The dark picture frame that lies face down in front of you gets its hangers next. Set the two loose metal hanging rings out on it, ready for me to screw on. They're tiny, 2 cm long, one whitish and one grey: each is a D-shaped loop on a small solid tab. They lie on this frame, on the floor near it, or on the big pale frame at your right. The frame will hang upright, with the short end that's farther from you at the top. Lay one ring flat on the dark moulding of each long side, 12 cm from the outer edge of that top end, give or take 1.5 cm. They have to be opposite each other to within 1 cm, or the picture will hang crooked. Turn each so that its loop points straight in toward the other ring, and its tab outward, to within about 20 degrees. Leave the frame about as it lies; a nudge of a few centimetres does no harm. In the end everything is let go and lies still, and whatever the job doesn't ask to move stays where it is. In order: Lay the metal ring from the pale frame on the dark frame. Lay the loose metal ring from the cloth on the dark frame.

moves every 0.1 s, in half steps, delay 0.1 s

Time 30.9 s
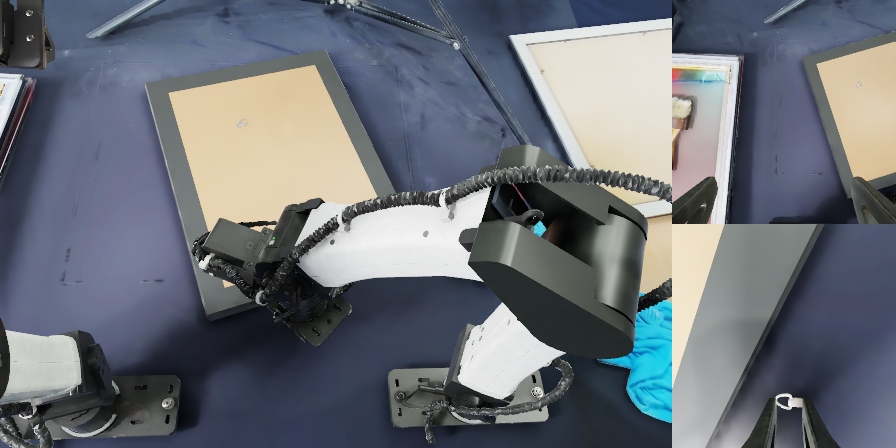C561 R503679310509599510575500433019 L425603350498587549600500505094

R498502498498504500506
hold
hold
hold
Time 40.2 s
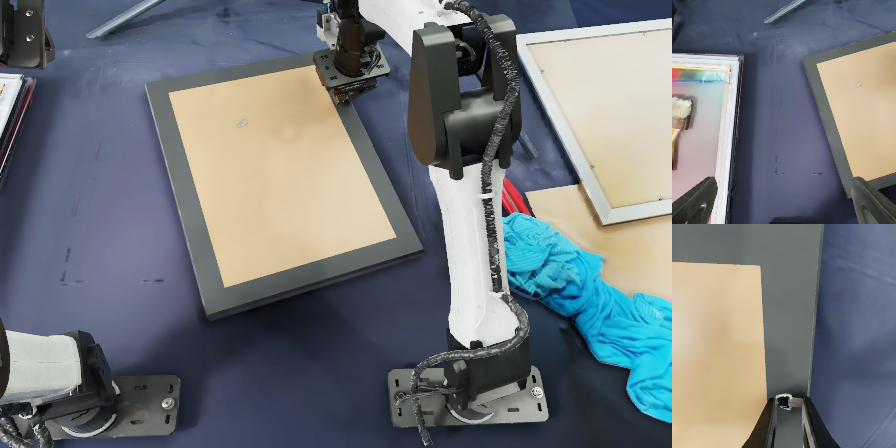C561 R515674402495599511593500537019 L425603350498587549600500505094

R500490502
R500490502
R500490502
R498490502
R498492502
R500496500
hold
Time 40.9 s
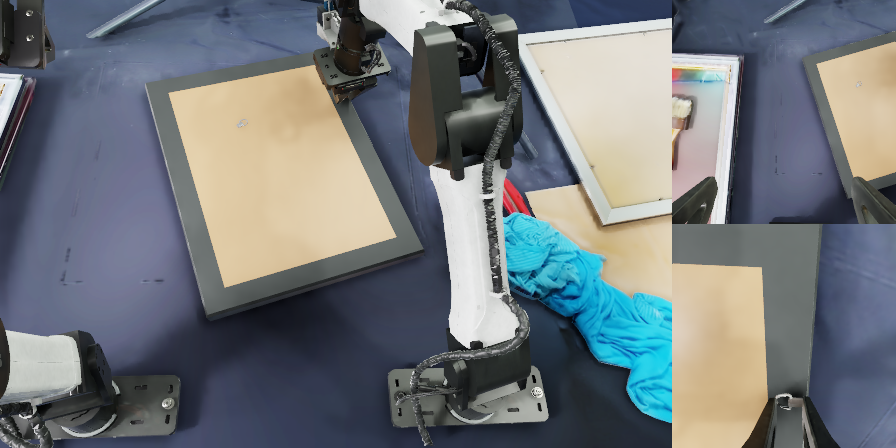C561 R515673402495599512593500537019 L425603350498587549600500505094

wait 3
R498504500
R498506500
R498506500
R500506500
R500506500498502500514
R500506500498502500508
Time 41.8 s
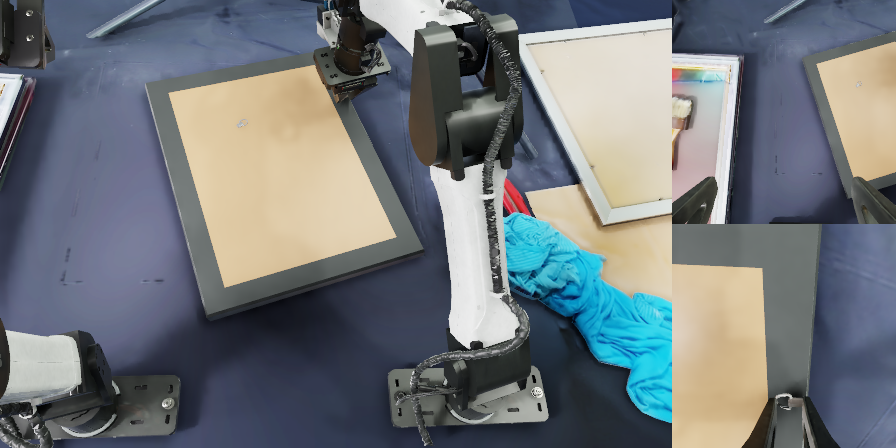C561 R515673402495599512593500537021 L425603350498587549600500505094

R500506500
R500504500
R500504500
R498504500
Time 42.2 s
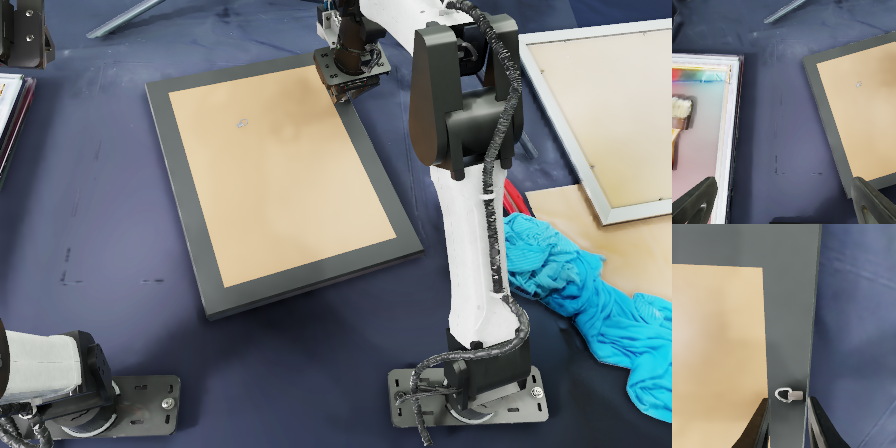C561 R515673402495599512593500537028 L425603350498587549600500505094

R498504500
R500504500
R500504502
R500504502
R500504502
R500508498
R500510498
R500510496
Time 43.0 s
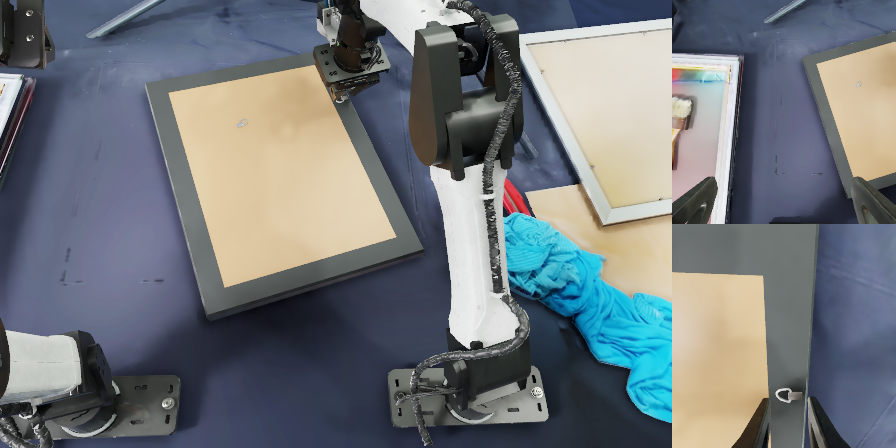C561 R515672403494599513593500536028 L425603350498587549600500505094

R502510496
R502510496
R502510498
R500510498
R500506498
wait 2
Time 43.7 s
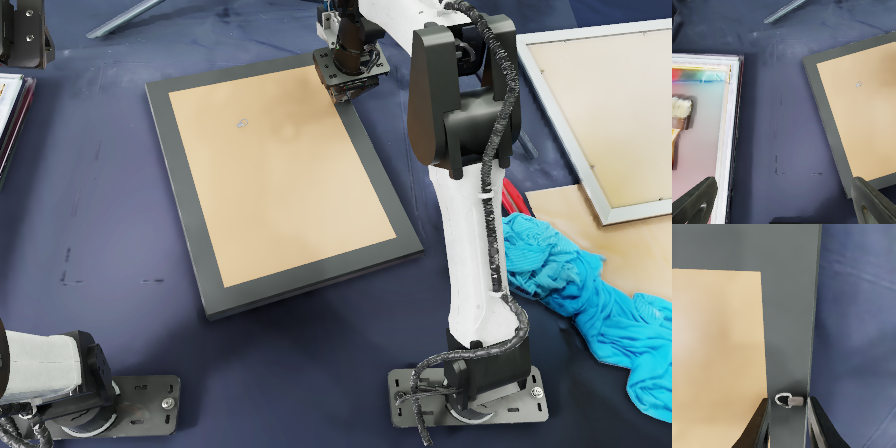C561 R515674403495599512593501536028 L425603350498587549600500505094

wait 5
R500484500
R500468500
R500454498
R503446492
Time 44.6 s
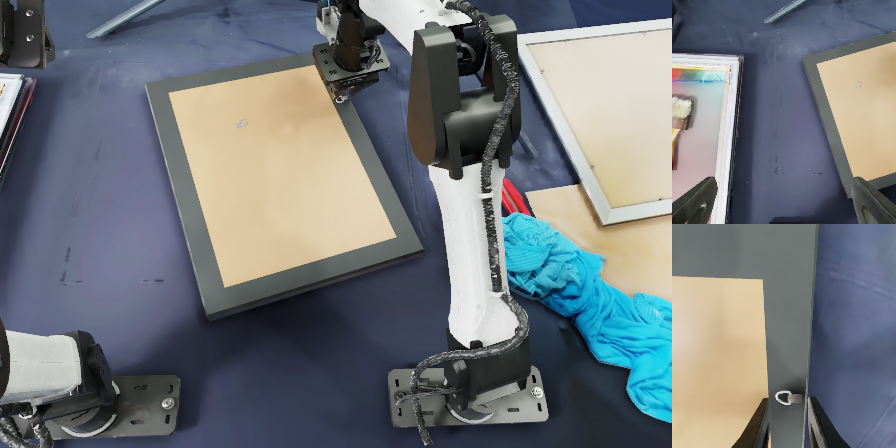C561 R515671404494599513593500536028 L425603350498587549600500505094

R479450478500490500509
R458454469500480500509
R433462459502474502505
R413458456506470504500
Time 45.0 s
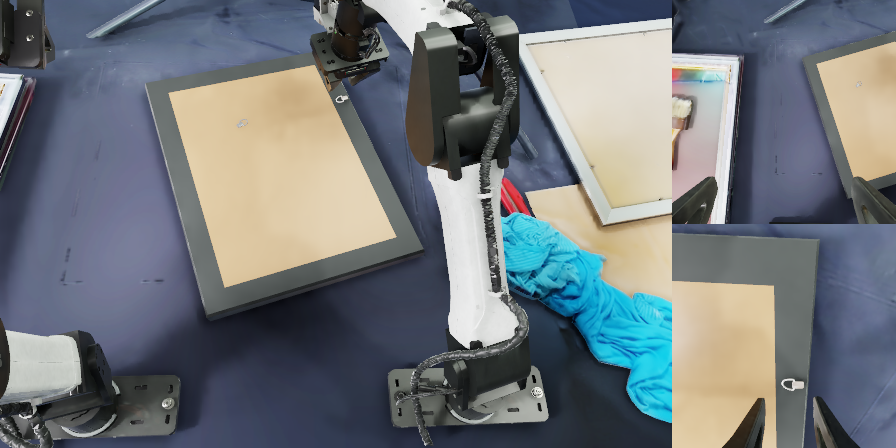C561 R512667403494599513592501539035 L425603350498587549600500505094

R417456460510472505500
R420458462510474505500
R422462466512476505500
R428468471512478507500
